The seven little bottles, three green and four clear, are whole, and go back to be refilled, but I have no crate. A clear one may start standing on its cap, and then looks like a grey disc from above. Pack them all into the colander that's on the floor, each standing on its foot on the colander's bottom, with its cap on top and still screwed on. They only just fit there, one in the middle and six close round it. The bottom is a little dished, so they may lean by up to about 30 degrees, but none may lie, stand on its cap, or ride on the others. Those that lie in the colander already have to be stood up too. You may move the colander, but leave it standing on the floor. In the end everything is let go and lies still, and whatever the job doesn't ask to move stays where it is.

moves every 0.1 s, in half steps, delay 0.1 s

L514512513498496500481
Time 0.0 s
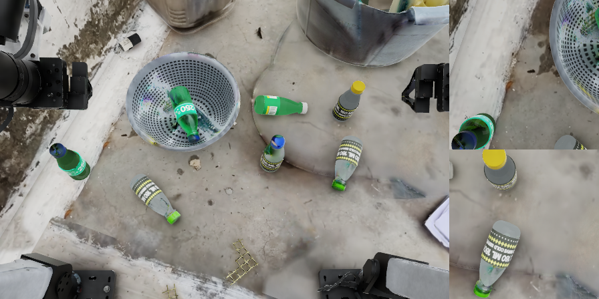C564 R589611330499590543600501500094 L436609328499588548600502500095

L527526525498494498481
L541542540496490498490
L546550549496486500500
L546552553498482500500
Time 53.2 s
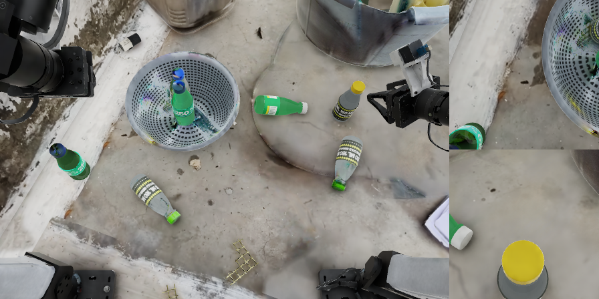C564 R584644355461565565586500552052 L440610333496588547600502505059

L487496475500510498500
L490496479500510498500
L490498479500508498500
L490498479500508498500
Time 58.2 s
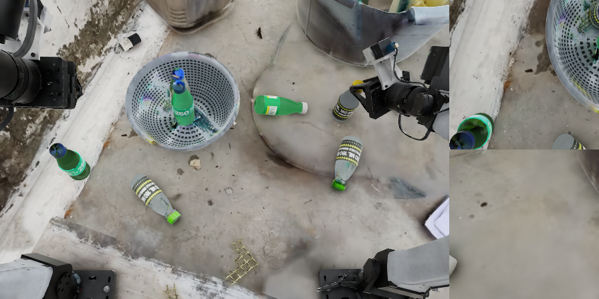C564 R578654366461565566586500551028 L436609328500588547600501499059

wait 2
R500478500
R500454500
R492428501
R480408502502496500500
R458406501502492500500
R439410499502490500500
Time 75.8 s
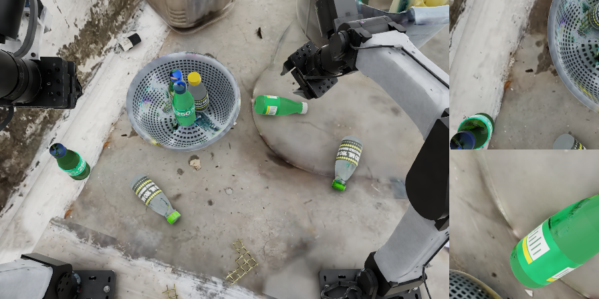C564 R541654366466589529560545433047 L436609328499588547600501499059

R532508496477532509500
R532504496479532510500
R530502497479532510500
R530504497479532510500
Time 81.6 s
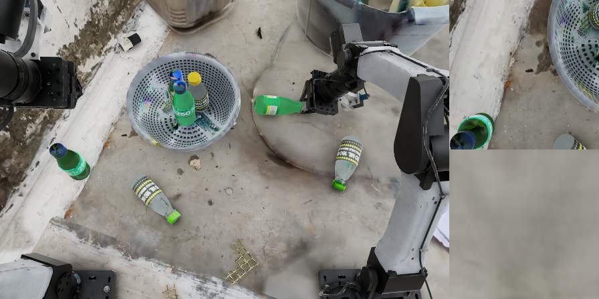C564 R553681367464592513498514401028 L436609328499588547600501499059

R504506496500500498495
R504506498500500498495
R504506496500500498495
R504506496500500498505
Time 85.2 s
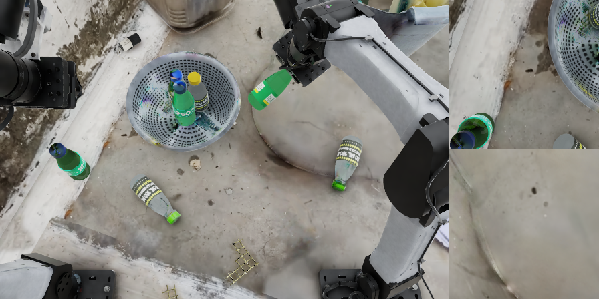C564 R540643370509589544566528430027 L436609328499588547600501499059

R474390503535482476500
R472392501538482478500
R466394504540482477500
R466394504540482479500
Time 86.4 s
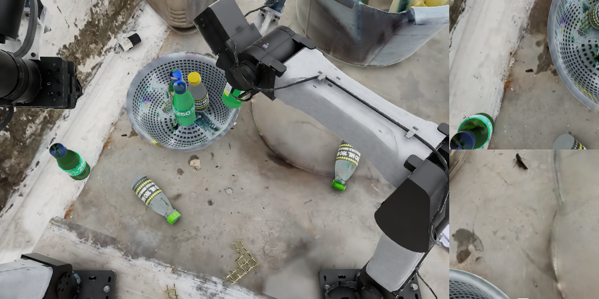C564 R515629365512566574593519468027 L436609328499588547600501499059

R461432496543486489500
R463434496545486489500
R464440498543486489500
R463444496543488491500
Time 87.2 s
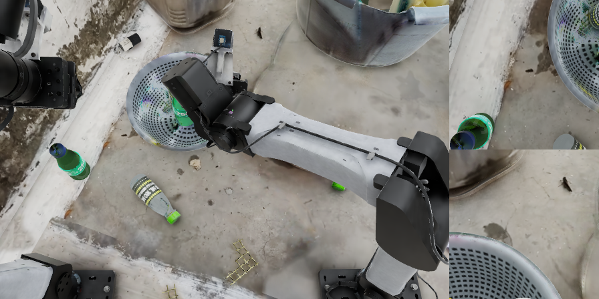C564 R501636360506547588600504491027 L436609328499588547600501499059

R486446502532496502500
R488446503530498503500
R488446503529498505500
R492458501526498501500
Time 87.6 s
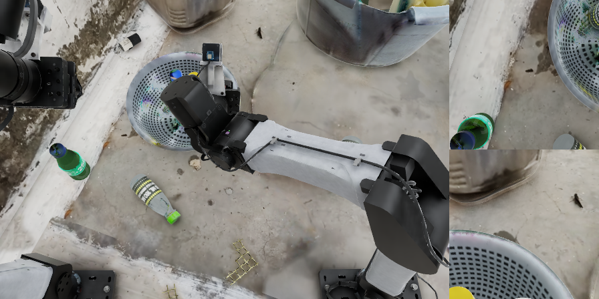C564 R498637359503538592600500497027 L436609328499588547600501499059

R494462501520498502500
R494460503521500504500
R494464501519500504500
R494472499518500502500
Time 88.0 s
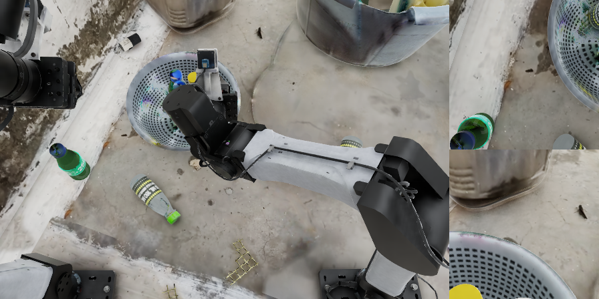C564 R497638358500533594600497501027 L436609328499588547600501499059

R494476497516500502500
R496476500516502502500
R498476502514502502500
R500474504513504505500
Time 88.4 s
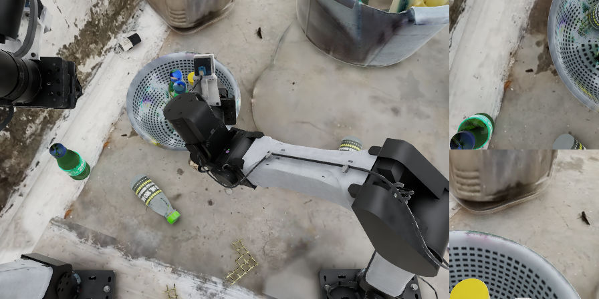C564 R496638356499530595600494503027 L436609328499588547600501499059

R501472506511504505500
R501472506509504507500
R500474504509504505500
R500474504509504505500
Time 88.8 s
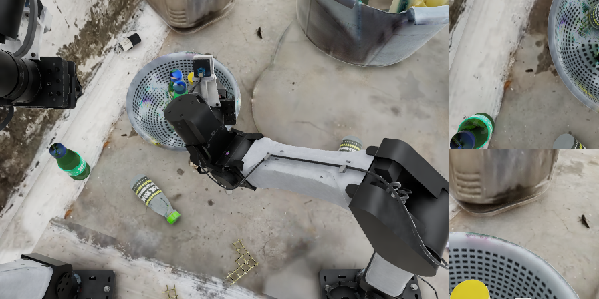C564 R496638357499528596600494503027 L436609328499588547600501499059

R500478504507504505500
R500482504505502506500
R500486502
R498488502
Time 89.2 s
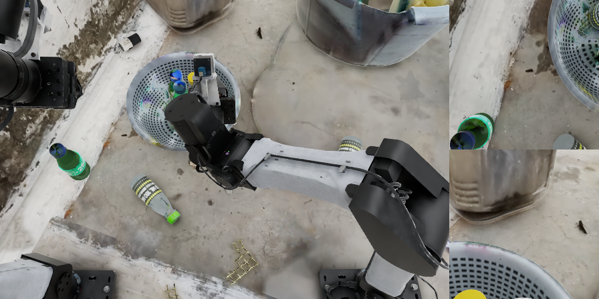C564 R496636357500526597600496501027 L436609328499588547600501499059

R500490502
R500492500
R500492500
R500492500
R500492500
R500492500
R500492500
R500492500
R500492500
R500494500
R500494500
R500496500
R500496500
R500496500
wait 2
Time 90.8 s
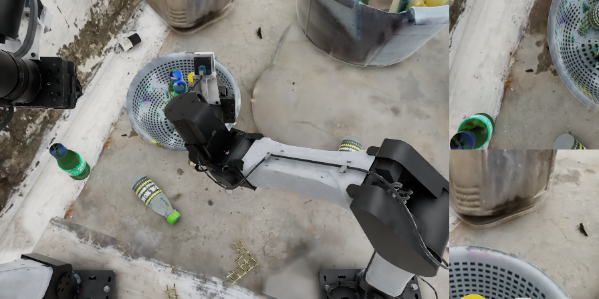C564 R496635357500525597600496501027 L436609328499588547600501499059

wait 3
R498508500
R496512500
R496516500
R496520500
R494526503
R494530503
R492536501
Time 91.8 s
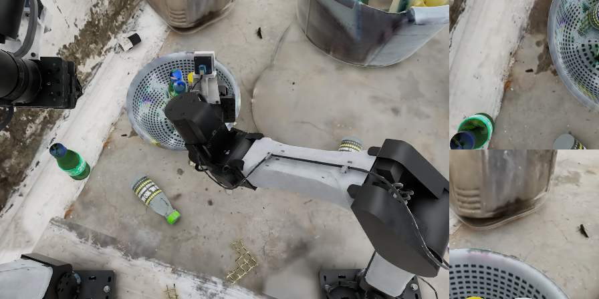C564 R496635357499524597600497501027 L436609328499588547600501499059

R492544501
R492548501
R492556501497500494500
R492560501497500494500
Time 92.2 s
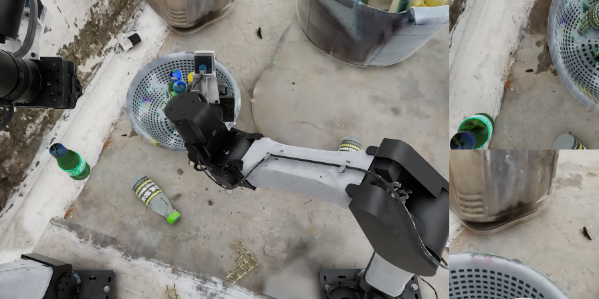C564 R495635358499523597600499501027 L436609328499588547600501499059

R494558499495500493500
R494560499495500493500
R496560496495500493500
R496560496495500493500
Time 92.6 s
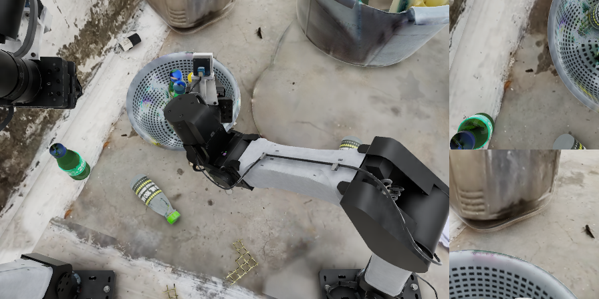C564 R494637358499523597600499501027 L436609328499588547600501499059

R496562496495500493500
R496564496497500492500
R496564496497500492500
R495566494495500493500
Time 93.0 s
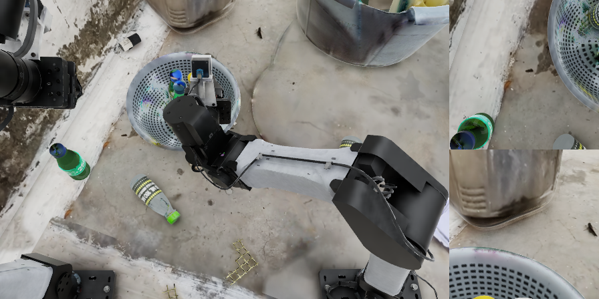C564 R493639358499523597600500501027 L436609328499588547600501499059

R497566494495500493500
R497562494495500493500
R499564494495500493500
R499568494495500493500
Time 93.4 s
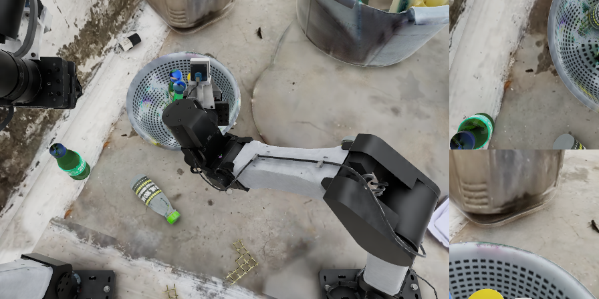C564 R492641359499523597600500502027 L436609328499588547600501499059

R499568494495500493500
R497568494495500493500
R497568494495500493500
R499566494495502493500
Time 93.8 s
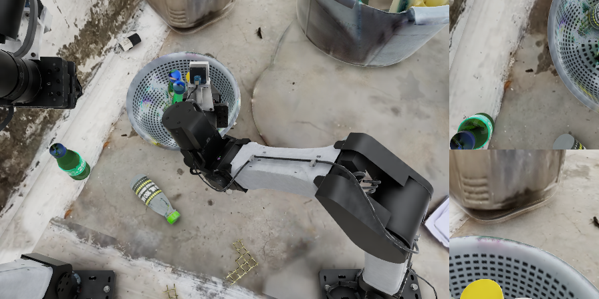C564 R492644359499523597600500502027 L436609328499588547600501499059

R499566494495502493500
R499566494495502493500
R501562494497502492500
R501556494497502494500
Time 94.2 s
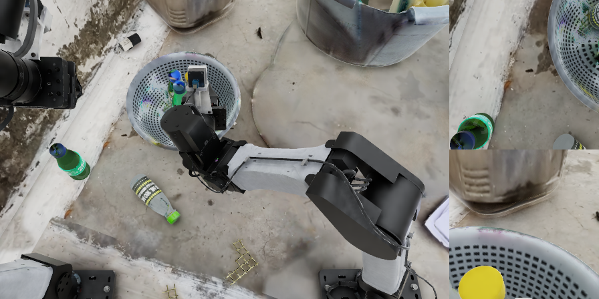C564 R491646359499524597600499502027 L436609328499588547600501499059

R503550494497502494500
R505548493495502493500
R505548493495500493500
R505548493495500493500
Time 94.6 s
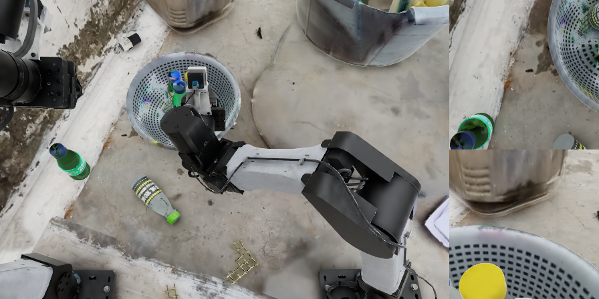C564 R491647359499523597600499502027 L436609328499588547600501499059

R505548493495500493500
R505544493495500493500
R504530496
R502510498
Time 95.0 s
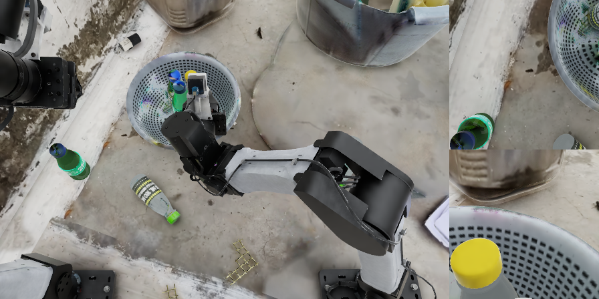C564 R492652358499525597600496502027 L436609328499588547600501499059

R500504498
R502504498
R500504498
R500504500
R500504500
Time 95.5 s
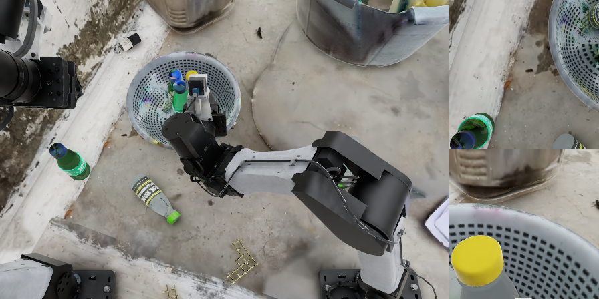C564 R492652358499525597600497501027 L436609328499588547600501499059

R500504500
R500504500
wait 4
R500502500500500500514
R500502500500500500514
R500502500500500500509
hold
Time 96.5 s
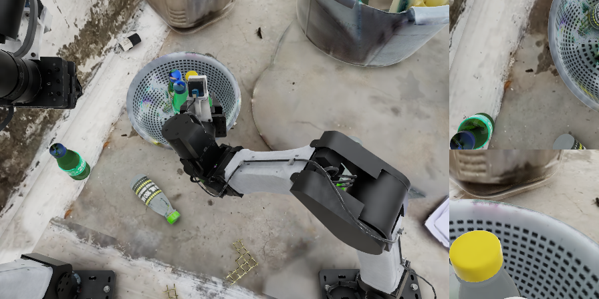C564 R492654358500525597600496501040 L436609328499588547600501499059

R500494500
R500494500
R500478486
R501460472
R501442460
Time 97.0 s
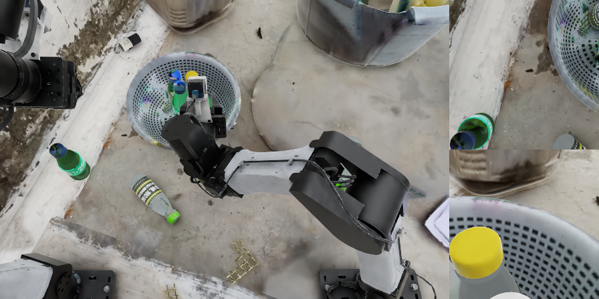C564 R491654357499526597600495502040 L436609328499588547600501499059

R505418455
R520408460501504506532
R536416462496506504532
R557440469488508503517
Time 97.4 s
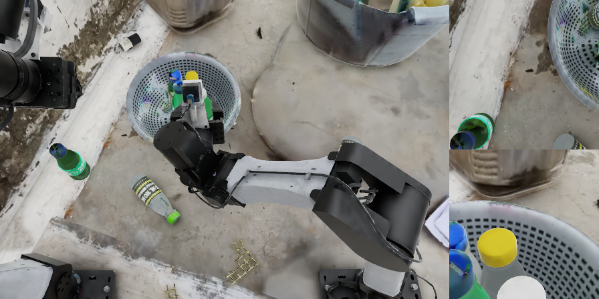C564 R490646350497526596600496504063 L436609328499588547600501499059

R571462474482508502500
R585484482474510501500
R591500488468508504500
R596510495466508504500
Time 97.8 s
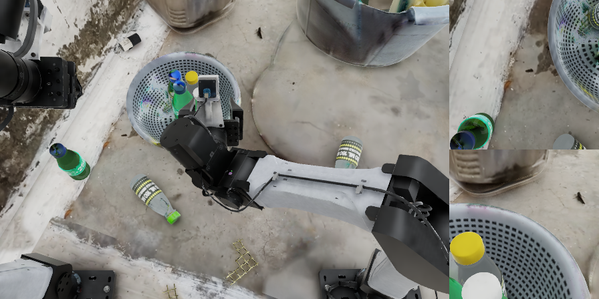C564 R499640346500534594600498501072 L436609328499588547600501499059

R598516497464508504500
R590518494462506506500
R585520490463506508500
R583520487463506508500
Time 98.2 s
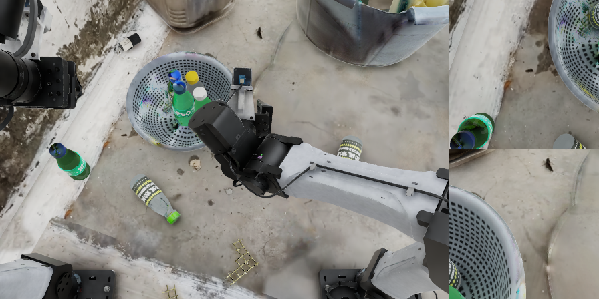C564 R515642346505550586600500495072 L436609328499588547600501499059

R583520485463506508500
R581520485463506508500
R581520483463506508500
R578520479463506508500
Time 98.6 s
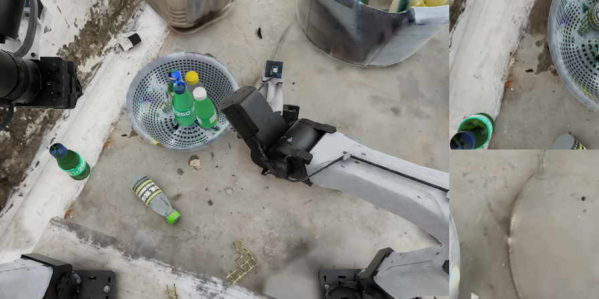C564 R528646346508565576599502489072 L436609328499588547600501499059

R578520475463506508500
R575520473463506508500
R575518473465508508500
R573518470465506508500
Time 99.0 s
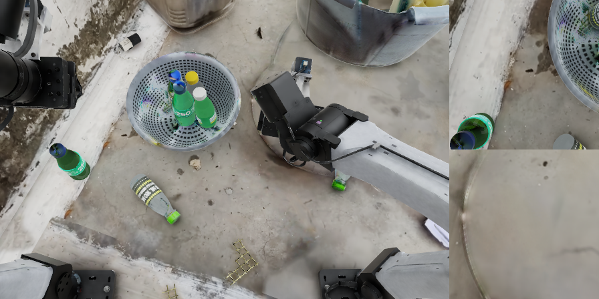C564 R538649345510576565598502483072 L436609328499588547600501499059

R573516470465506508500
R571512468465506510500
R571510468465504510500
R567506468467504510500
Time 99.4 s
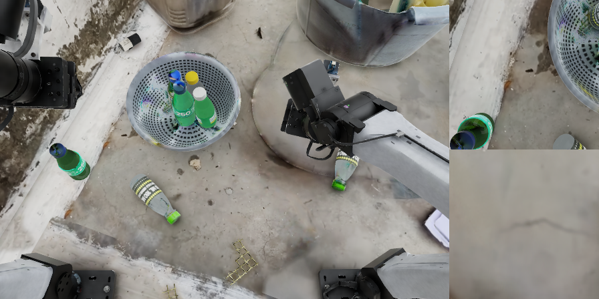C564 R551654342512586549597501475072 L436609328499588547600501499059

R565502468469504512500
R561498469469504512500
R561496471471504511500
R555496474473502511500
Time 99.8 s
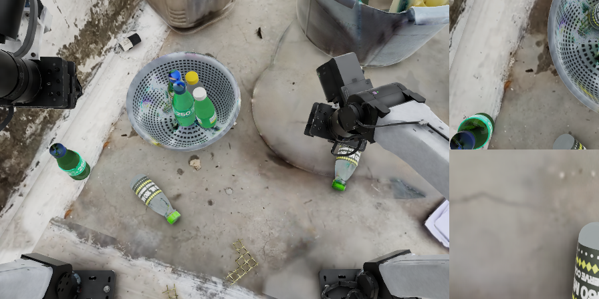C564 R565658337511594531594500466072 L436609328499588547600501499059

R547500474473500511500
R537500476475498511500
R520496482483496508500
R516494484487496508500
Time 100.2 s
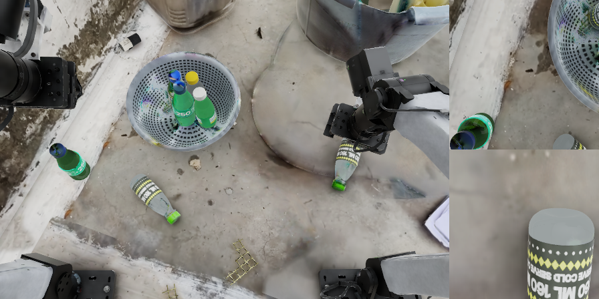C564 R572660334509598520593499463072 L436609328499588547600501499059

R515492486489498507500
R519492490489500507500
R517492492491500507500
R515492492491498507500
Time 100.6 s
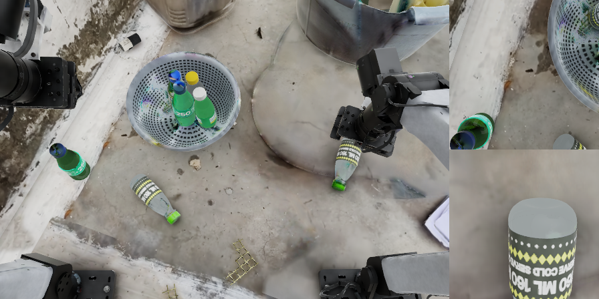C564 R575661333507599515593499462072 L436609328499588547600501499059

R515492492491498505500
R515490492493500505500
R511490493493500505500
R506488495494498505500
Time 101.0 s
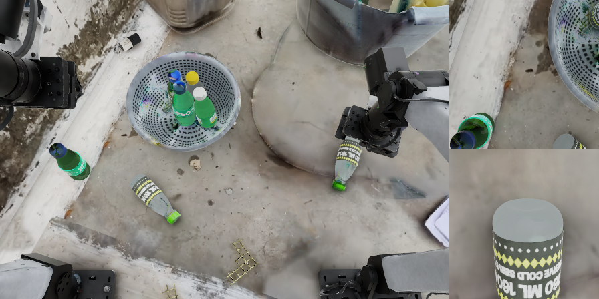C564 R577661332507599512592498461072 L436609328499588547600501499059

R502486498496498504500
R500486498
R500486498
R502486498
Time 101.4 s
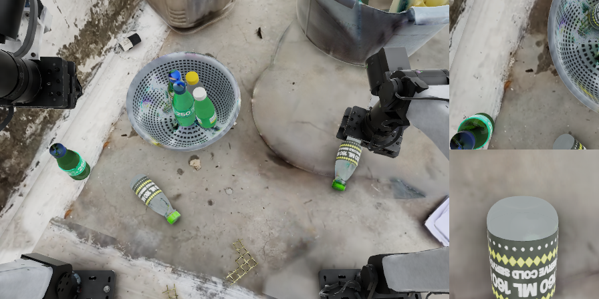C564 R577661332506599511592498461072 L436609328499588547600501499059

R502488498
R500492498
R500496498
hold
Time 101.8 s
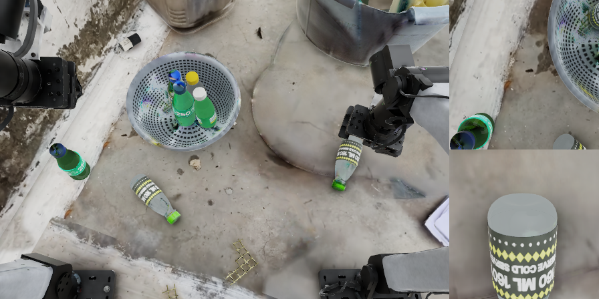C564 R578660332505599510592499462072 L436609328499588547600501499059

hold
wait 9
R500528504502498500500
R501554506
R502562502
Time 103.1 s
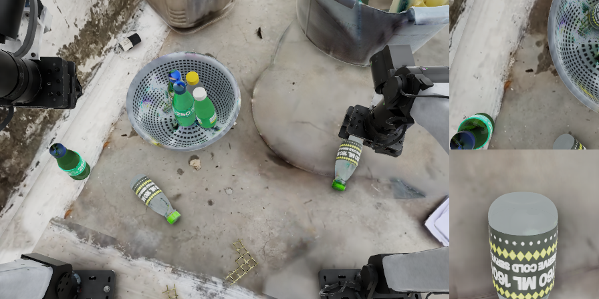C564 R578662332504599511593500462072 L436609328499588547600501499059

R502570500
R501568506
R500570504498496498500
R500564502
